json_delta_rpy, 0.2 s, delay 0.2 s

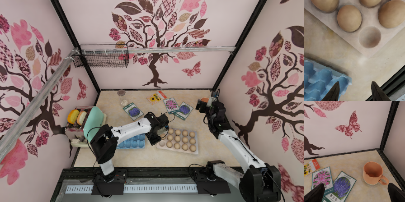R 376 -310 268, 95 -14 -27, -16 -99 -4, 94. L 188 41 102, 3 -2 -100, -86 -51 -1, 50. Camera -131 43 888, 64 0 -77, -1 -100 -1

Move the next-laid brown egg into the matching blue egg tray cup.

{"left": {"position": {"x": -1.0, "y": -25.5, "z": 0.0}, "rotation": {"roll": -0.7, "pitch": -0.1, "yaw": 1.4}, "grip": 0.52}}
